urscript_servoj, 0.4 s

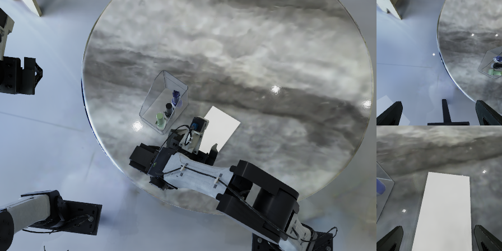R joints 69 119 73 -51 51 91, 242 -39 48, 70 -35 -63, -37 -92 10, 91. L joints 13 76 99 -85 7 12, 271 349 326, 48 -2 -88, -2 -100 0, 92. Camera 9 -34 957, 29 3 -96, 12 -99 0
servoj([1.2075, 2.0821, 1.2752, -0.8889, 0.8850, 1.5970]) # right
rq_move(4) # right
servoj([0.2223, 1.3318, 1.7311, -1.4797, 0.1225, 0.2124]) # left
rq_move(0) # left

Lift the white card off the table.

servoj([1.2108, 2.1069, 1.2336, -0.8231, 0.9232, 1.6132]) # right
rq_move(1) # right
